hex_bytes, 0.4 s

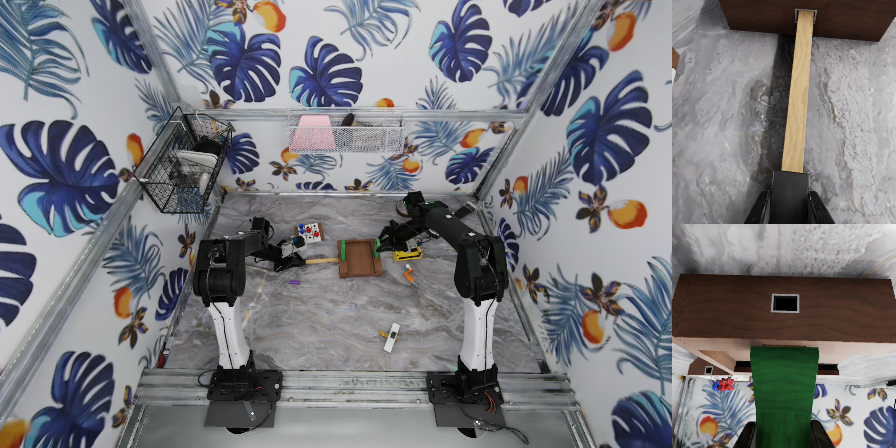R 155 805 556, -70 72 -1, 5 3 -100, 30. L -132 880 537, 72 68 14, 18 1 -98, 21. Camera 907, 0 78 63, 100 0 0

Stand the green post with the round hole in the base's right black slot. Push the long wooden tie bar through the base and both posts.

7FB7FE8058018077FAD047E283B7D480F7F57F0E54
